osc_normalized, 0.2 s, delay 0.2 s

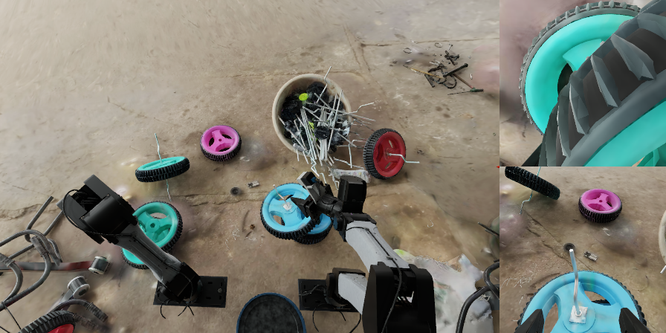R 283 -114 314, 59 63 -51, 75 -65 6, 59. L 184 475 128, 0 2 -100, 40 -92 -2, 42. Camera -116 30 1089, 54 2 -84, 3 -100 -1

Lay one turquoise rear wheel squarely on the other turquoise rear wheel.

[0.000, 0.000, 0.000, 0.000, 0.000, 0.000, -0.27, -0.012, 0.074, -0.001, -0.002, 0.000, -0.026, 0.99]
